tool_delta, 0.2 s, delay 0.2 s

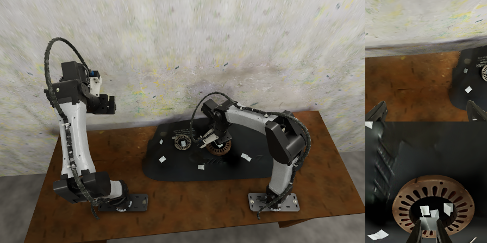R 149 876 463, 0 100 0, -43 0 90, 19. L -309 619 470, -2 88 47, 100 1 1, 93. Camera 929, -1 84 55, 100 2 0

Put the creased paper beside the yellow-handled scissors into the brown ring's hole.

R504506511499500493498 L500500500
